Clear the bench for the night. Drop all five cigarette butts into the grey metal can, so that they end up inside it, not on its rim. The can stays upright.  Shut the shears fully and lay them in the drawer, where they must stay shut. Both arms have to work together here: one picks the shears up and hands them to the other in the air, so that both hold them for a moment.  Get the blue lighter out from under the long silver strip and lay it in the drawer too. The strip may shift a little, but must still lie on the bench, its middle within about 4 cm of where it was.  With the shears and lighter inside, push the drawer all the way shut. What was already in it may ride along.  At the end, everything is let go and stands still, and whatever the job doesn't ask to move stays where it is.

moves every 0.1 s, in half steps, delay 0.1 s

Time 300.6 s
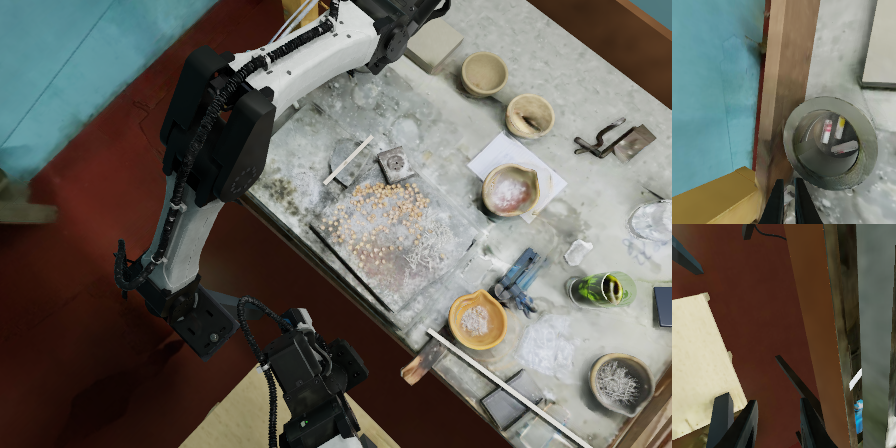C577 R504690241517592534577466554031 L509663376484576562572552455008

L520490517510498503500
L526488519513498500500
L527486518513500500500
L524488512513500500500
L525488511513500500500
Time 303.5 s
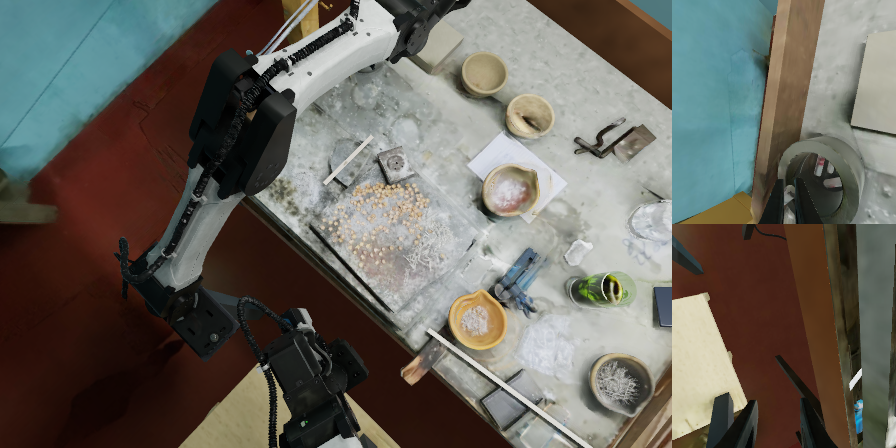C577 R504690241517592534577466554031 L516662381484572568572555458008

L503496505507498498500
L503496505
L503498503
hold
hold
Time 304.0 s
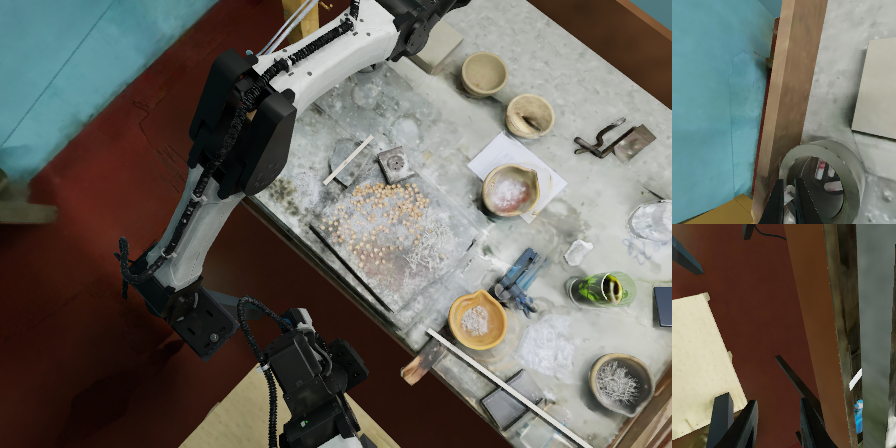C577 R504690241517592534577466554031 L517661382485571569573555459008

L502500501503498500495
L502500501503498500495
L502500501503498500495
L502502501503498500495
L503500500503500500495
L503502500503500500495
L503502500501500498506
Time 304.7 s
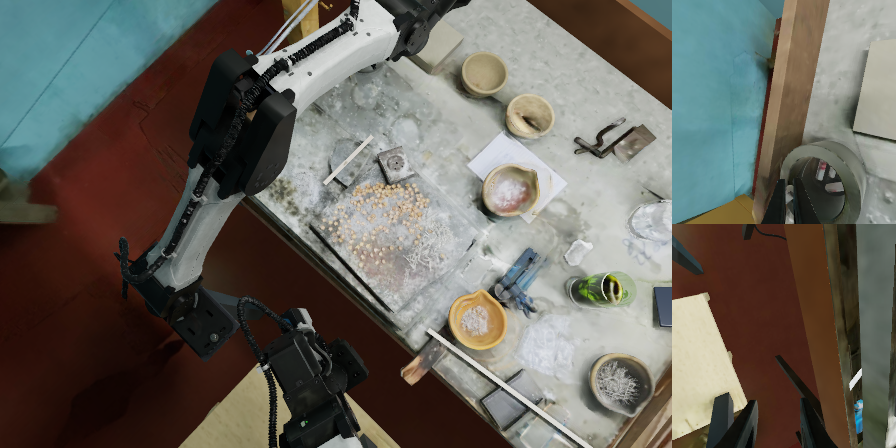C577 R504690241517592534577466554031 L517661382485570569573555460006

hold
hold
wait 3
L500504497
hold
hold
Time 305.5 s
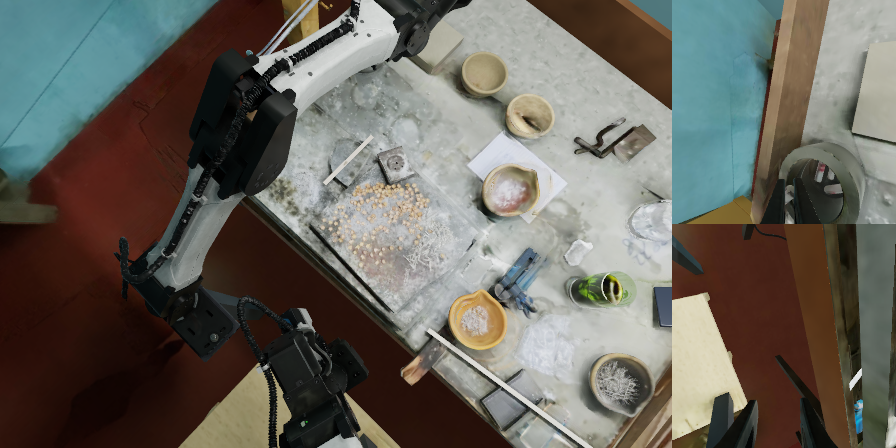C577 R504690241517592534577466554031 L517662382485570569573555460007

hold
L500496500
hold
L498496499
L498496499
L498496499
L500494500
L500492500
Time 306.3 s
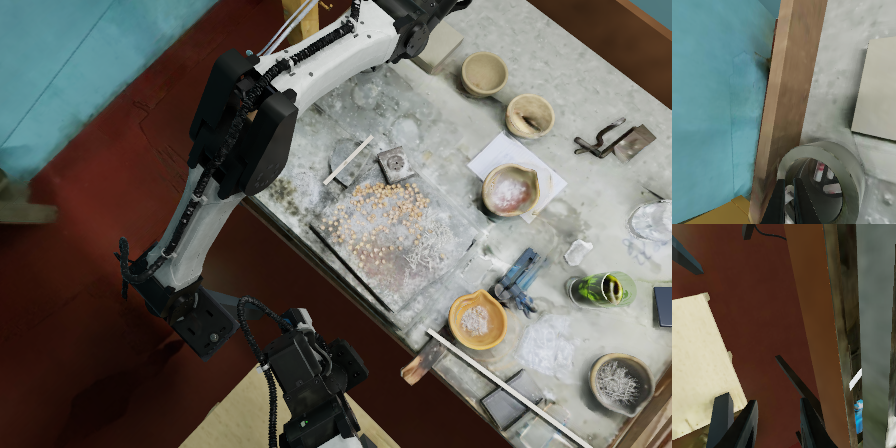C577 R504690241517592534577466554031 L517662382485570569573555460007

L500492500
L500492500
L500492500
L500492500
L500492500
L500492500
L500492500
L500492500
L500492500501498498520
L500492500501498498520
L500494500501498498513
L500492500
L500492500
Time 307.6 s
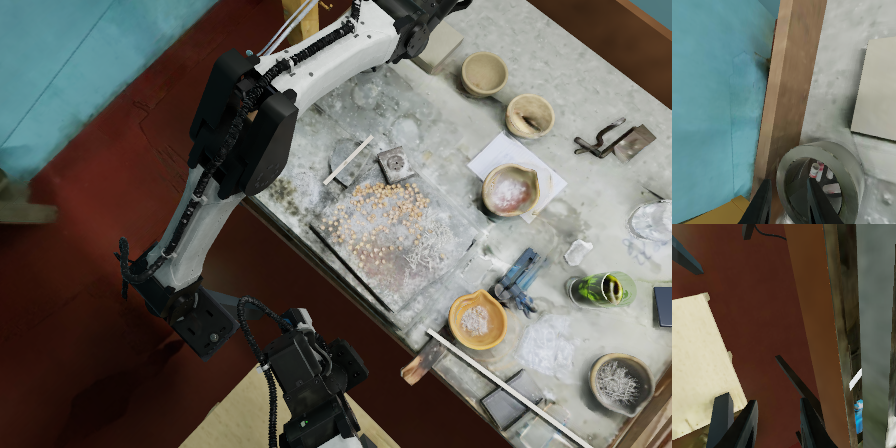C577 R504690241517592534577466554031 L517662382485570569573555460026

L499492502
L480480480499502502495
L460470461496504505495
L455460454493506505495
L454454456496506502493
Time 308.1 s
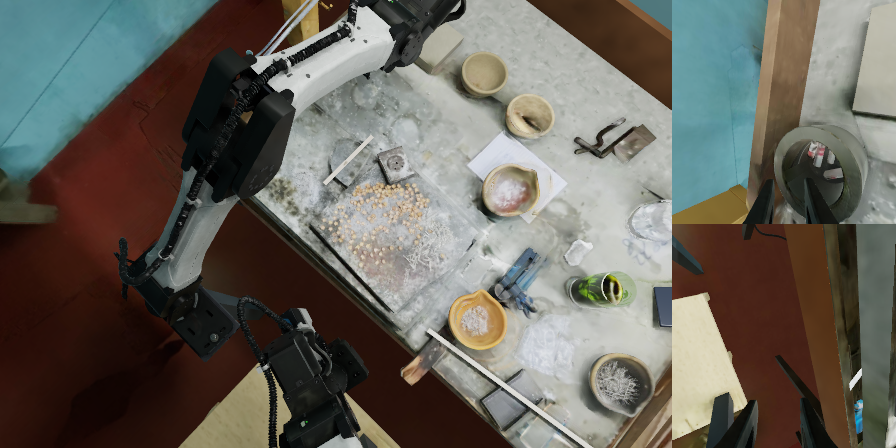C577 R504690241517592534577466554031 L512664376482573566570557457021

L451466453494506500495
L446490452490504502493
L451512453489504504494
L452522454487504502495
L456522455489504501500
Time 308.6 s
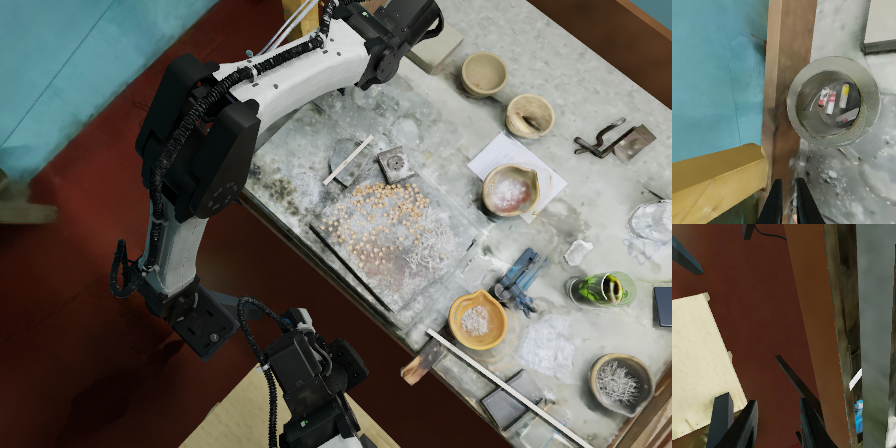C577 R504690241517592534577466554031 L503663367480575563567558453010

L457520458489504501495
L455520460488504498495
L457518464490504497500
L446522471488504498500
L443522478490502499500
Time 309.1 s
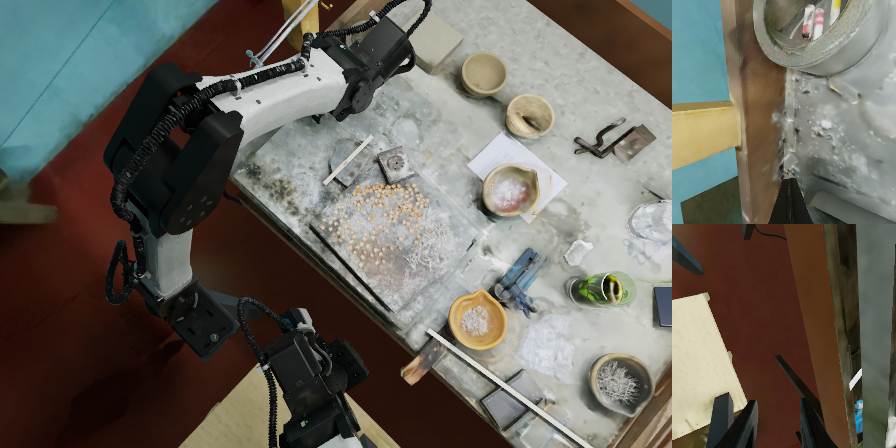C577 R504690241517592534577466554031 L492672356477579556563557446000

L442520482489502501500
L461510491493502499500
L467504496494502498500
L470502498495502496500
L466502497493500496500
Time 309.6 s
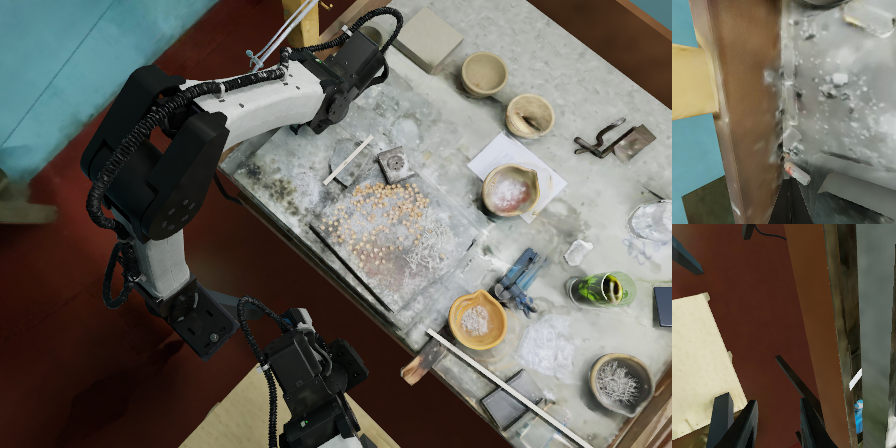C577 R504690241517592534577466554031 L484677353474581552561556444000

L469502497494500498500
L476498498494500498500
L480498496494500498500
L479496498495500496500
L477498496494500498500
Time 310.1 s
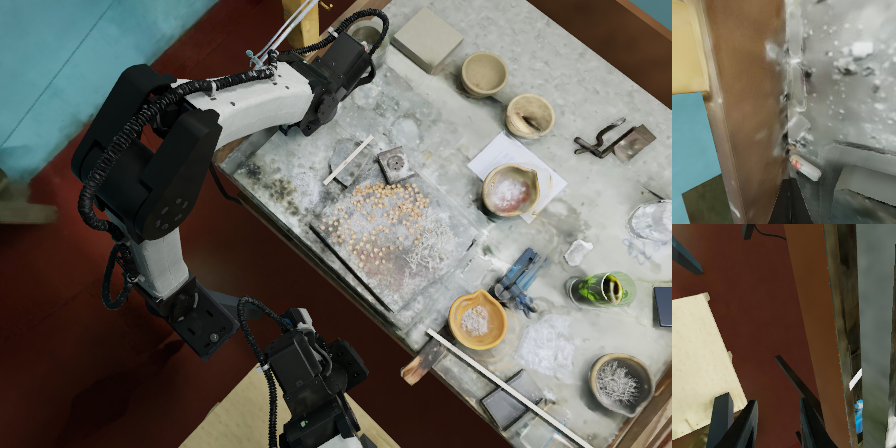C577 R504690241517592534577466554031 L480679352473582550561555443000

L480498496494500498500
L483496499
L484496497495502496500
L484496497
L488492498
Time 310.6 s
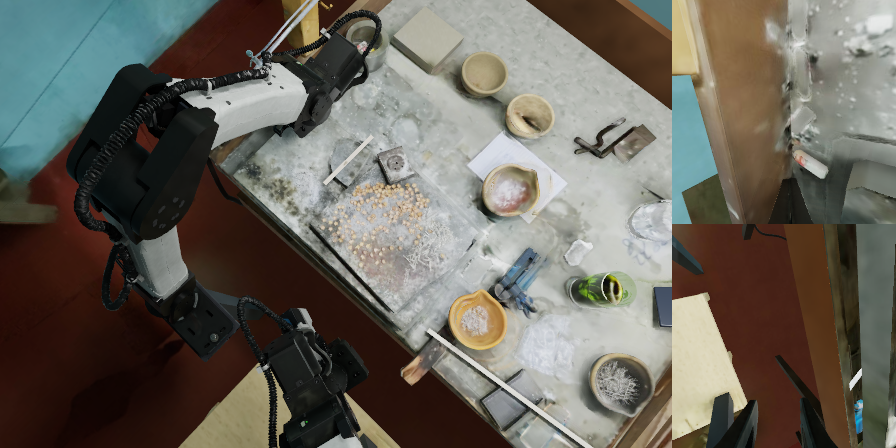C577 R504690241517592534577466554031 L477680352472582549560555442000

L493490499
L494492500
L493492499
L493492499
L493492499
L493492499
L493492499
L493492499
L493492499
L494492498
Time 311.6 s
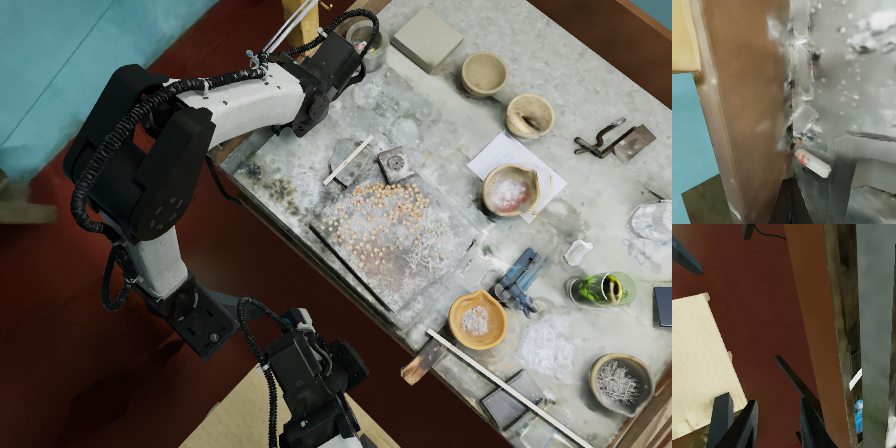C577 R504690241517592534577466554031 L477680352473583549561554442000

L495496496
L497502495
L495504493
L495504493
L497504495
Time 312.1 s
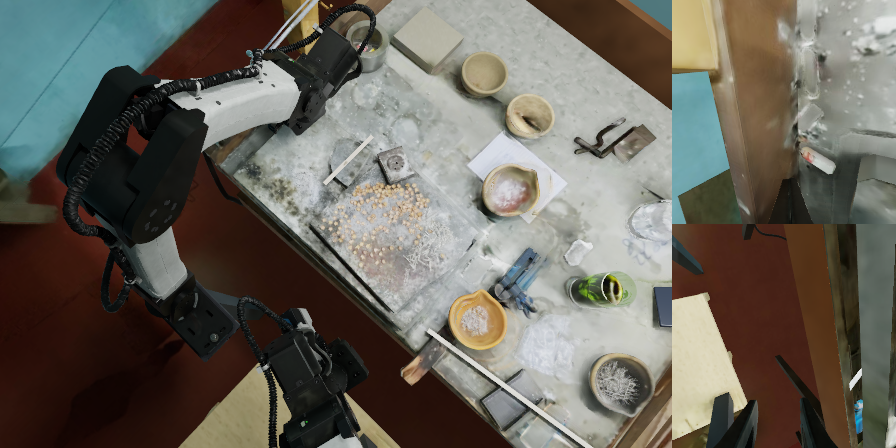C577 R504690241517592534577466554031 L477679352474583549561553442000

L495502496
L495502496
L495502496
L495502496
L497502497
L497502497
L497502497
L497502497
L498508496
L501512493496500502500
L501516493
L501522493495502503500
L499526492493502505500
L499530492492502506500
L499534492492502506500
L498540490491500508500
L498542490491500508500
L496546489489500509500
L496546489489500509500
L496544489489500509500
L496544489489500509500
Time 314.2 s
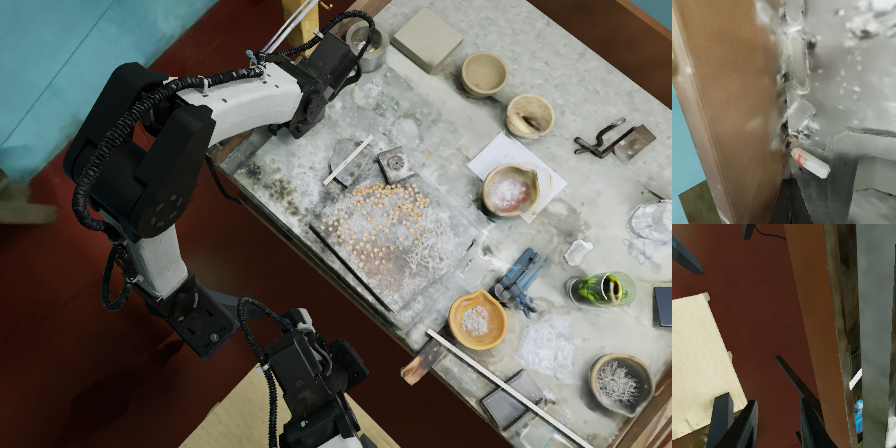C577 R504690241517592534577466554031 L476682351473584546560553440000

L496542489491500508500
L496540489491500508500
L500500500500500500500
hold
L500500500
hold
L500512500
L500524500
L513524500500500497500
L523522501498502496500
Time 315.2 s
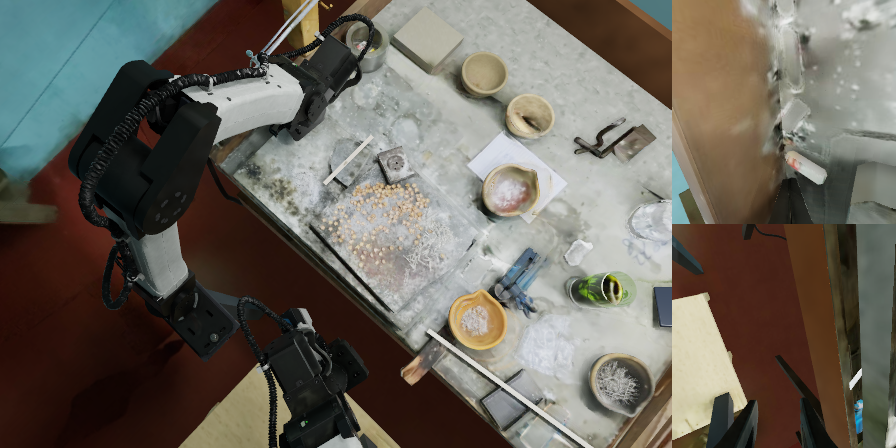C577 R504690241517592534577466554031 L476683351472584546560553439000

L531522503496504492500
L539522507496504489500
L547520513497504485500
L554520519497506482500
L557520525497508479500
L558522528497508479500
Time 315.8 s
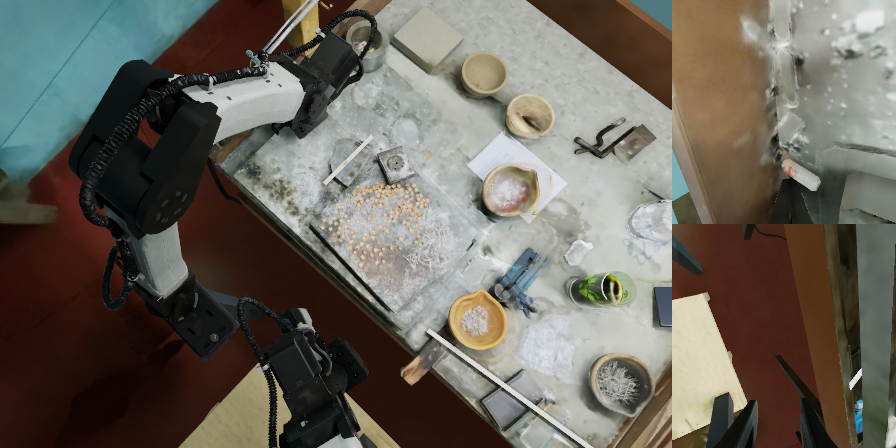C577 R504690241517592534577466554031 L479683352477586546562550439000

L556522529498508480500
L554520529500508482500
L546520526499508483500
L536520522498506487500
L533520523499506489500
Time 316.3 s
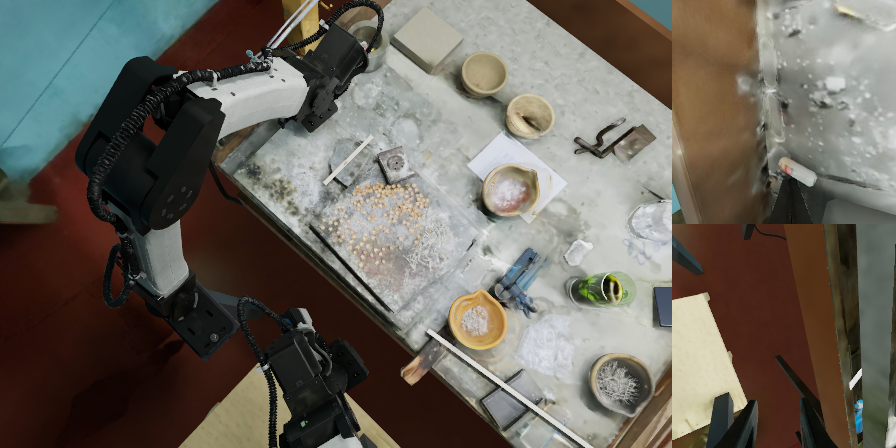C577 R504690241517592534577466554031 L485683356487587547564544436000

L532520524499506489500
L532520524499506489500
L531520526499504489500
L528520523499504492500
L524522518498502493500
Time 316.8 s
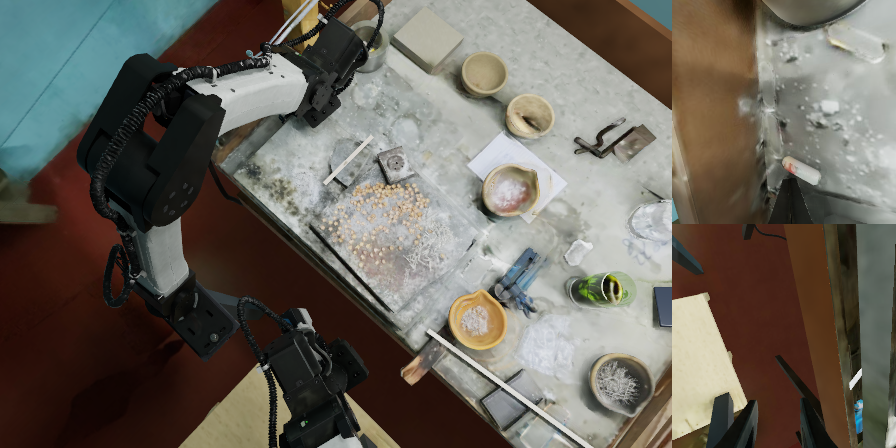C577 R504690241517592534577466554031 L487683358492588547564541436000

L520522514
L518522513
L518520513
L518522513
L518520513
L518520513
L517522511
L517522511
L517522511
L517522511
L517522511
L514520509
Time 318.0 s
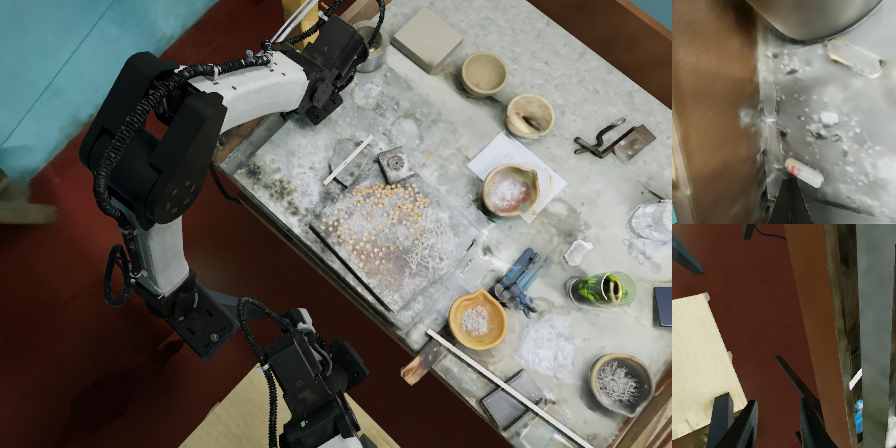C577 R504690241517592534577466554031 L488683359494587548565540435000

L507520501
L501520493
L499520492493500502500
L498522490493500502500
L498510487496500502500
L493498484497500500500
L491484482
L491468479500500500500
L490452478
L488434477
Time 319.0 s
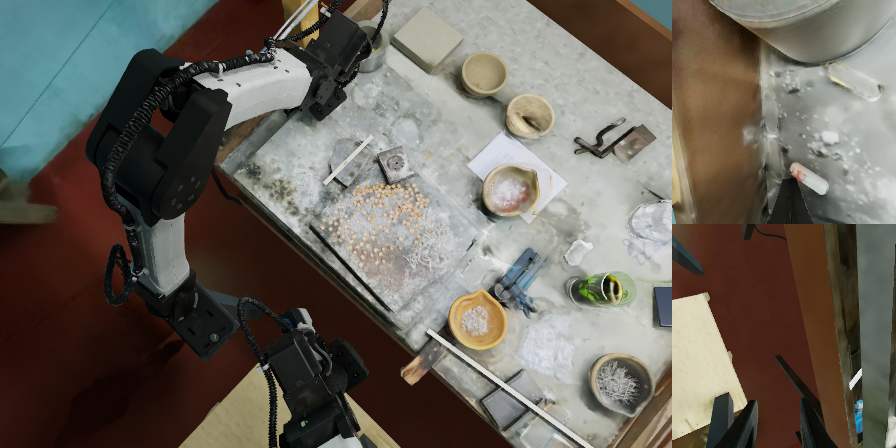C577 R504690241517592534577466554031 L490683360496587548565539435000

L488438480
L492448485
L511452491505492488514
L525450495505488478514
L534444500508484472510
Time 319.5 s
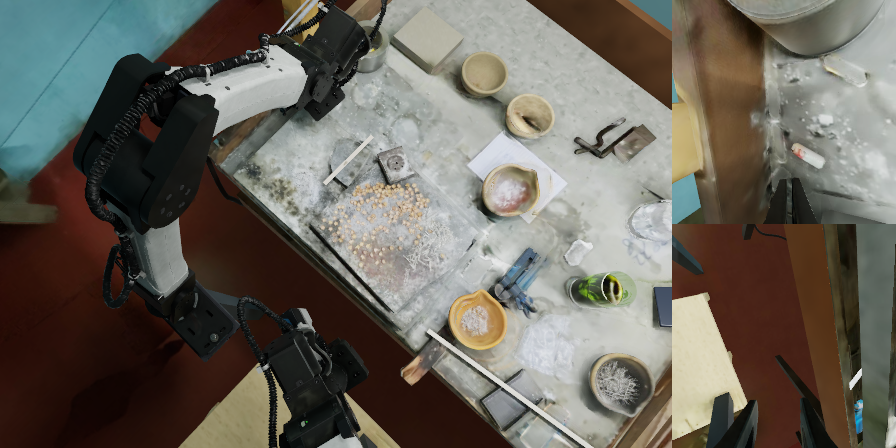C577 R504690241517592534577466554031 L490680358497588547567537436014

L527452505510478467521
L521458510511474462521
L518464510511474465511
L512470510514472459508
L507474511515470455508
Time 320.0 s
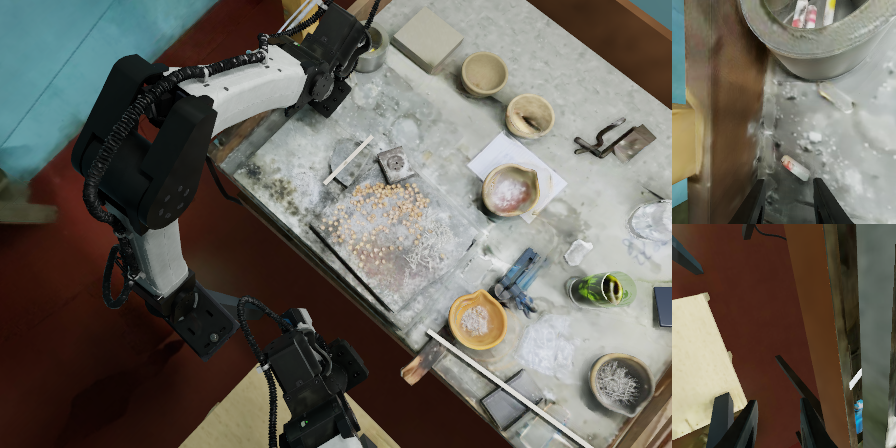C577 R504690241517592534577466554031 L494680359505587548579526445038

L504474514515470455505
L509466521516470456500
L516460521517476462500
L514458517516480469500
L510458513512486476500
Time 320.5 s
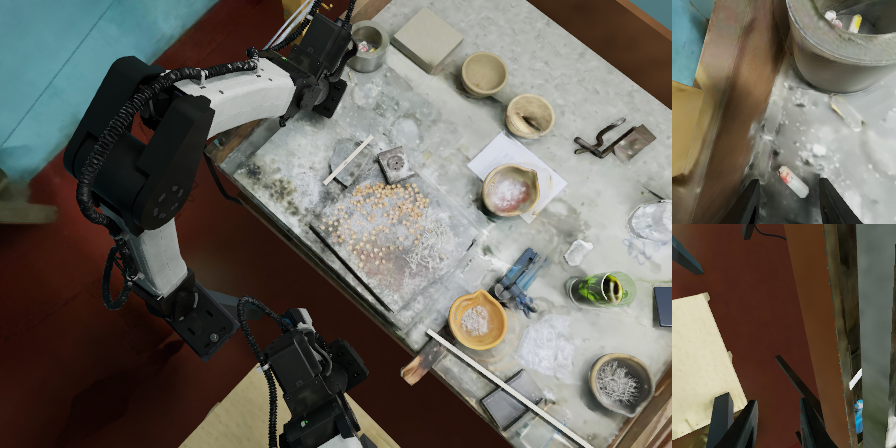C577 R504690241517592534577466554031 L494682360514584552590511458042

L505460509511488481500
L502462507510492485500
L499464504509492489500
L497462503511494491500
L497462503509494492500
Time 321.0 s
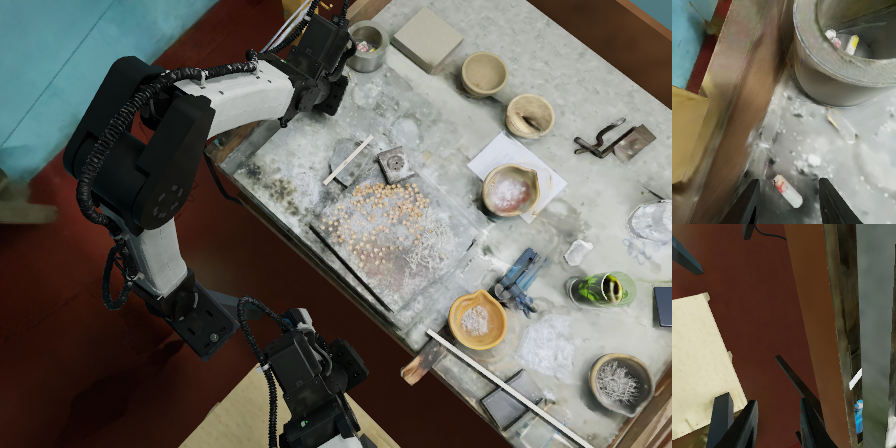C577 R504690241517592534577466554031 L495682361517583553592507461042

L497462503509496492500
L497462503509496492500
L497462503509496492500
L497462503511496493500
L497462503509496495500
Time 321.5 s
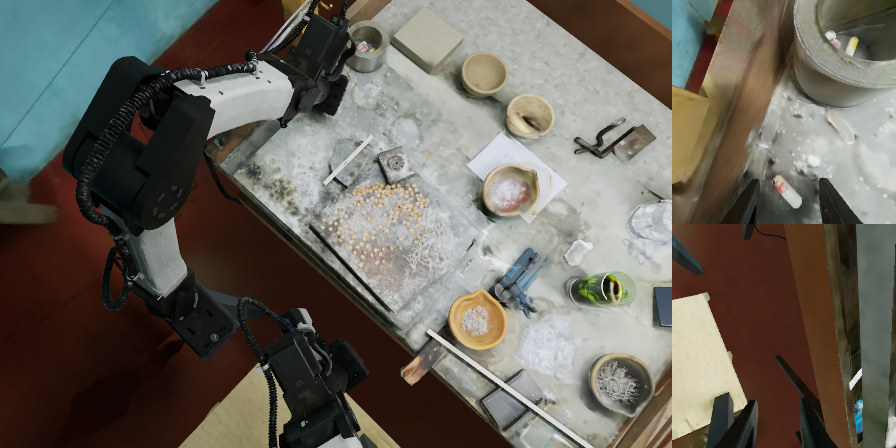C577 R504690241517592534577466554031 L495682361517583553592506461042

L497462503509496495500
L497462503509496495500
L497462503508496494500
L497462503508496494500
L497462503508496494500
L497462503509496495500
L497462503509496495500
L496468502507496495500
L496478499505496497500
